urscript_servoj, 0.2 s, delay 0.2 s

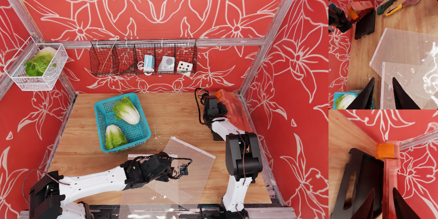R joints 6 111 74 -2 39 -37, 508 -360 138, 66 -57 -48, 4 -62 78, 38. L joints -67 89 61 -17 -13 38, 197 -72 146, 48 -54 -69, -83 -3 -56, 39. Camera -92 -48 913, 61 0 -79, -1 -100 -1
servoj([0.1039, 1.9429, 1.2924, -0.0309, 0.6832, -0.6460]) # right
rq_move(152) # right
servoj([-1.1711, 1.5601, 1.0577, -0.2914, -0.2321, 0.6545]) # left
rq_move(149) # left

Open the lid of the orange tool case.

servoj([0.1004, 1.9484, 1.2838, -0.0204, 0.7039, -0.6458]) # right
rq_move(151) # right
rq_move(148) # left
